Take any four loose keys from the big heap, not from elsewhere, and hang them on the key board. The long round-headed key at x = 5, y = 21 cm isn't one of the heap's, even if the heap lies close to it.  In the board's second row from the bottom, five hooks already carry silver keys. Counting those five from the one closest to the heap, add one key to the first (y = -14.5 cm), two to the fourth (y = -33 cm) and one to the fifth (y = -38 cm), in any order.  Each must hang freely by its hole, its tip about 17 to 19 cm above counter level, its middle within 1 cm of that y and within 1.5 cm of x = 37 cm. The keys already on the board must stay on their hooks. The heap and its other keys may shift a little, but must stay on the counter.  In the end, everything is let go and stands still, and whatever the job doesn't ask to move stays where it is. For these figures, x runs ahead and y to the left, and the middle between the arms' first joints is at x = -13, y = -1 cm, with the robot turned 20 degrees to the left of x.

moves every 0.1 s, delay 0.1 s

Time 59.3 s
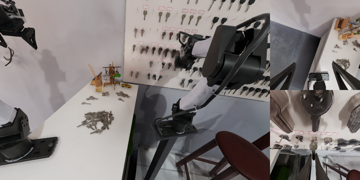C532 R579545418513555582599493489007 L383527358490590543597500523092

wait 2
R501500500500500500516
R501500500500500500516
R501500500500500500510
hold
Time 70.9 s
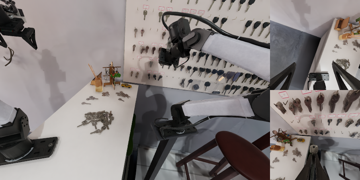C532 R543534392489556582599517501006 L383527358490590543597500523092

R547490535501501498500
R548495537500501498500
R548501537499499499500
R549502536500497499500
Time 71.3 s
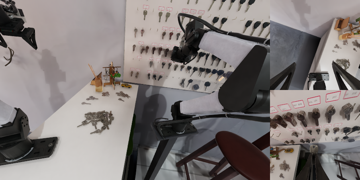C532 R565532403504554584598515485006 L383527358490590543597500523092

R544504532501495500500
R538507528500492500500
R528505523501491500500
R522505520501490501500
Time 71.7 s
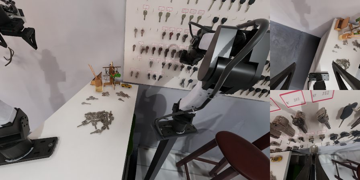C532 R583537412509556583597514480006 L383527358490590543597500523092

R513502515502491501500
R507499512502492501500
R501496510502493501500
R499496508502494501500
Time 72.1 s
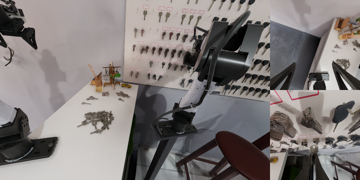C532 R589539415506555583597514483006 L383527358490590543597500523092

R499495507502495501500
R499495507501495501500
R500496506501496501500
R500496506501496501500
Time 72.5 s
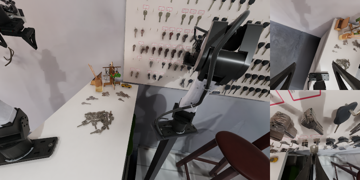C532 R589539416505555583598514485006 L383527358490590543597500523092

R499497504501497501500
R499497503
R499498502
hold
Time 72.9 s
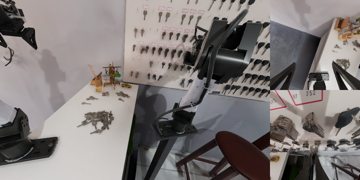C532 R588538417502554584598515488006 L383527358490590543597500523092

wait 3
R503501501
R506502501
R508502502
R506502501
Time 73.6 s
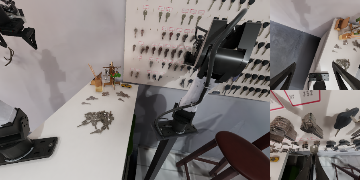C532 R590539418502554584598516487006 L383527358490590543597500523092

R502502501
R500502501
R499503500
R499504499
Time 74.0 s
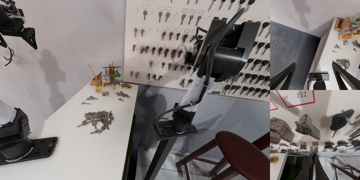C532 R591539418502554584598515487006 L383527358490590543597500523092

R499504499
R499505499
R499504499
R499505499
R499505499
R499505499
R499505499
R499505499
R499505499
R500504499
R500502499
hold
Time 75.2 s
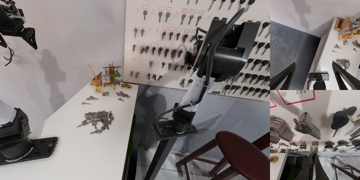C532 R591539418502554584598516488006 L383527358490590543597500523092

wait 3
R500501500
R500503500
R500504500
R500503500
R500503500
